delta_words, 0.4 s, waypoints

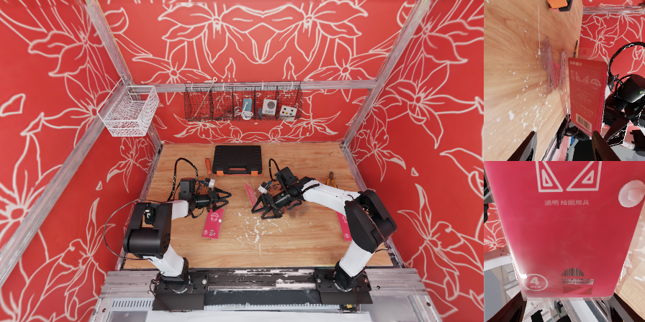R 61 770 356, -80 52 -28, 53 84 5, 80. L -79 789 436, 92 30 26, 28 -95 10, 55. Camera 897, -1 77 64, 100 2 0

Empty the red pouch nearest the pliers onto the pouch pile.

R right 117 down 4 near 23 tipaway 5 cw 4 tipright 19 close 6 L right 0 tipaway 0 open 1
